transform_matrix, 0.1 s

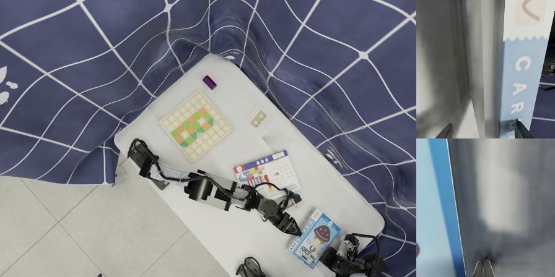R 248 -398 16, -5 18 -98, 12 -98 -18, 0. L 230 -251 51, 15 -98 -16, 0 -16 99, 51. Camera 130 115 1234, 9 10 -99, 72 -69 0
right matrix: 0.991 0.121 -0.053 0.248 0.129 -0.976 0.176 -0.398 -0.030 -0.181 -0.983 0.016; gripper: 0.000
left matrix: 0.989 0.003 0.145 0.230 0.144 -0.164 -0.976 -0.251 0.021 0.986 -0.163 0.051; gripper: 0.051

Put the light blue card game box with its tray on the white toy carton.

right matrix: 0.989 0.140 -0.045 0.251 0.147 -0.960 0.239 -0.380 -0.010 -0.243 -0.970 0.019
left matrix: 0.989 0.023 0.149 0.229 0.151 -0.139 -0.979 -0.253 -0.001 0.990 -0.141 0.061; gripper: 0.052
